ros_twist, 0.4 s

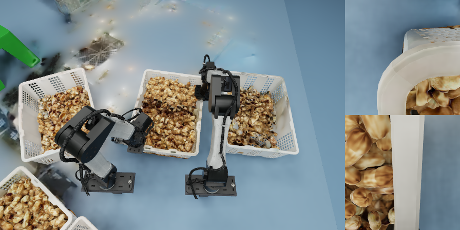R 462 -199 151, 13 9 -99, -12 -99 -11, 14. L 182 109 145, 13 -2 -99, 99 -12 13, 14. Camera -162 -36 1075, 49 -1 -87, 3 -100 2

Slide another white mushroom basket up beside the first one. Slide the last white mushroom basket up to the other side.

right_twist: {linear: {x: -0.023, y: -0.008, z: 0.085}, angular: {x: 0.00, y: 0.10, z: 0.03}}
right_gripper: {position: 0.036}
left_twist: {linear: {x: -0.047, y: 0.020, z: 0.091}, angular: {x: 0.10, y: 0.15, z: -0.03}}
left_gripper: {position: 0.036}
